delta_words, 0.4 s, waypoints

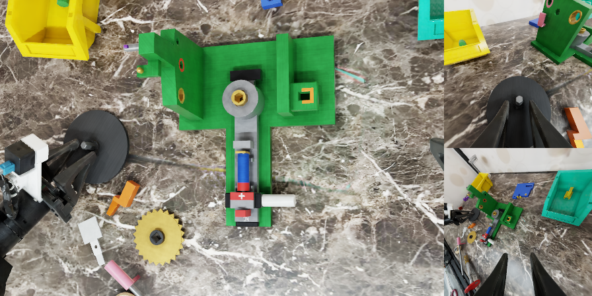R 60 496 40, -54 65 53, 83 36 42, 35. L -446 659 48, 48 50 72, 83 0 -55, 32. Camera 692, -31 95 8, 95 32 0

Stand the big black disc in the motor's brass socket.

R right 0 tipaway 0 open 1 L right 6 down 6 away 10 ccw 1 close 1
